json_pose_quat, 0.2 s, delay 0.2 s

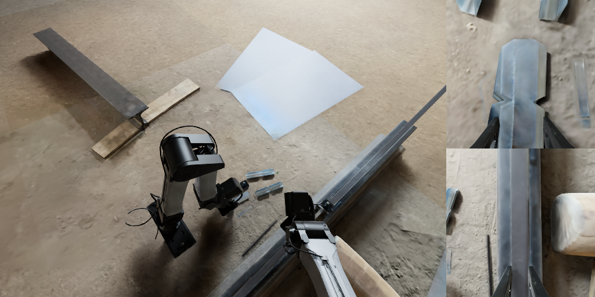R 327 21 170, 46 0 -89, 5 -100 3, 19. L 241 284 7, 44 6 -89, -9 -99 -11, 48. Camera 12 16 902, 34 46 -82, 81 -59 0
{"right": {"position": [0.327, 0.021, 0.170], "rotation": [0.008, 0.971, 0.026, 0.236], "gripper": 0.019}, "left": {"position": [0.241, 0.284, 0.007], "rotation": [0.045, -0.972, 0.057, -0.226], "gripper": 0.048}}

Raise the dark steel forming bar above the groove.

{"right": {"position": [0.326, 0.022, 0.167], "rotation": [0.006, 0.972, 0.025, 0.233], "gripper": 0.040}, "left": {"position": [0.239, 0.281, 0.006], "rotation": [0.035, -0.973, 0.058, -0.220], "gripper": 0.043}}
